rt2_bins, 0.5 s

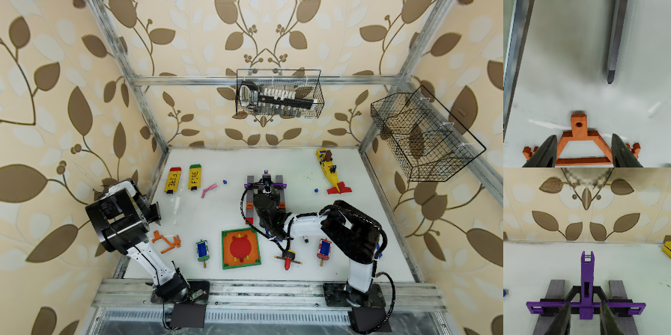R 372 -5 162, 99 -1 -17, -1 -100 1, 24. L 240 475 46, -10 -7 -99, 47 -88 2, 46. Camera -124 31 871, 64 3 -77, 2 -100 -2

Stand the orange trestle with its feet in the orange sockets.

0 128 128 128 128 128 128 192 128 127 124 127 128 128 134
